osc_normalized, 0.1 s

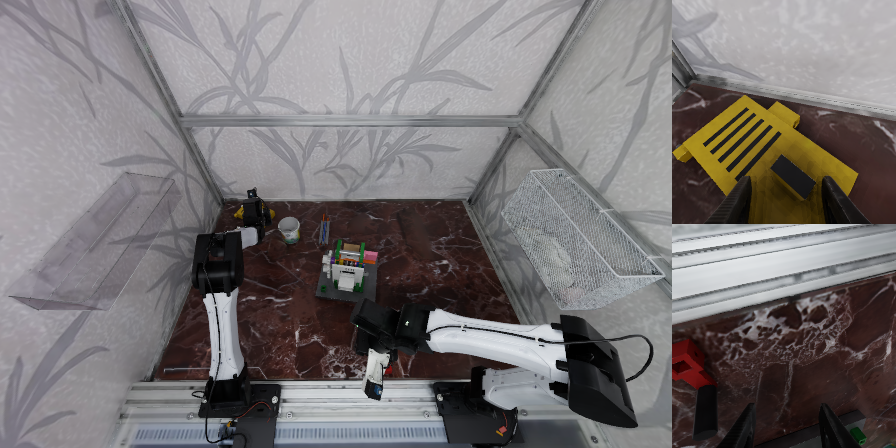R 105 -19 84, 1 31 -95, 18 93 31, 46. L 632 373 50, 84 22 -50, 24 -97 -2, 50. Camera -51 61 800, 64 -1 -77, -1 -100 0

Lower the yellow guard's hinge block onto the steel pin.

[-0.037, -0.062, -0.021, -0.081, 0.008, 0.074, 0.02, 0.003, 0.002, 0.005, 0.004, -0.002, 0.004, -0.09]
